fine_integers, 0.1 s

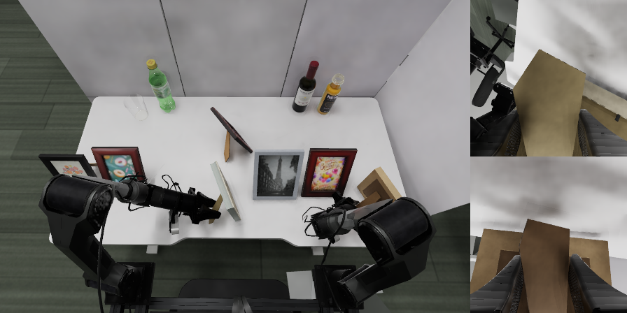R 215 -389 51, 32 -74 -59, 89 46 -9, 34. L 199 69 72, -4 -87 -49, 80 27 -54, 43. Camera 3 -5 848, 44 2 -90, 3 -100 -1
21460,-38949,5130,11487,19821,-6939,3376,19853,6914,7200,10940,21301,-12772,4291

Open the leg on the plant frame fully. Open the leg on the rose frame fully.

21352,-38945,3995,11579,19712,-6940,0,19682,7538,6099,11594,21067,-12667,0
